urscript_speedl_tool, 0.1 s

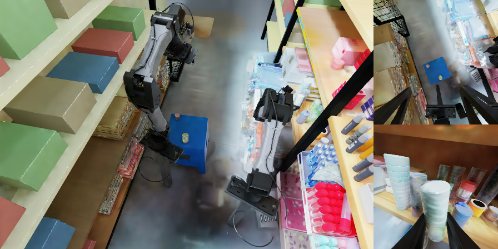R 569 779 732, 100 4 8, 9 -18 -98, 37. L -13 537 781, 27 87 42, 86 -2 -52, 92. Camera 1321, 0 79 61, 100 0 0

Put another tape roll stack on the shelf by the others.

speedl(in_tool([-0.063, 0.010, 0.074, -0.19, -0.05, 0.05]), a=5) # right
rq_move(255) # right
speedl(in_tool([0.000, 0.000, 0.000, 0.00, 0.00, 0.00]), a=5) # left
rq_move(0) # left
